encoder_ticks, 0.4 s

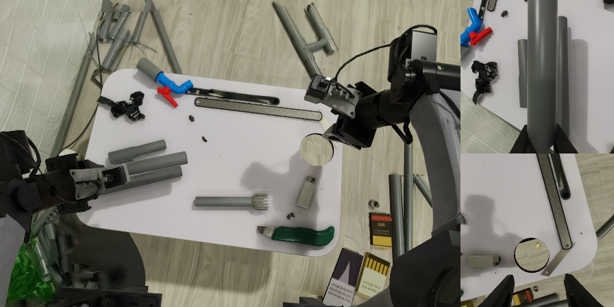R joints -5 111 94 -68 -22 -74, 393 -195 123, 11 38 -92, 94 -33 -2, 54. L joints 20 73 46 -44 26 94, 264 257 96, 40 -31 -86, -91 -27 -33, 25. Camera 153 -6 759, 25 1 -97, 7 -100 0
1996,3310,3120,1278,1795,1202,54,2280,2880,2566,1543,2344,3121,25

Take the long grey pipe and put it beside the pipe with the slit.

1863,3324,3148,1261,1783,1166,50,2358,3005,2549,1390,2328,3192,0
